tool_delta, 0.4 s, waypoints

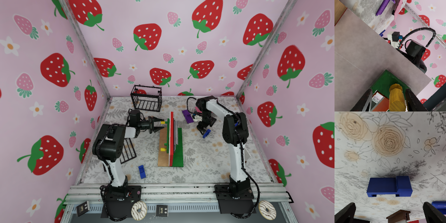R 279 818 493, 19 96 -20, 73 0 69, 91. L -29 739 488, 96 17 20, 0 -77 63, 44. Camera 878, 0 78 62, 100 0 0

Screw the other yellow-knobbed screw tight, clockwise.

R500500500500500500501 L495512496500474508501
